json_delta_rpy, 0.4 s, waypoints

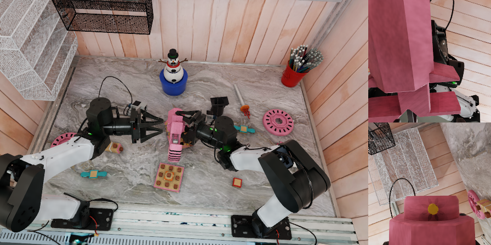R 320 -5 159, 48 87 -11, -35 8 -93, 60. L 266 53 208, 12 -99 -10, 28 -7 96, 43. Camera -91 -30 853, 50 1 -86, 4 -100 2

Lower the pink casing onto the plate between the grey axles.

{"right": {"position": {"x": -13.7, "y": -2.0, "z": 2.3}, "rotation": {"roll": -11.8, "pitch": -9.0, "yaw": 6.8}, "grip": 0.52}, "left": {"position": {"x": -26.2, "y": 26.3, "z": -5.9}, "rotation": {"roll": 9.5, "pitch": -9.1, "yaw": 3.4}}}
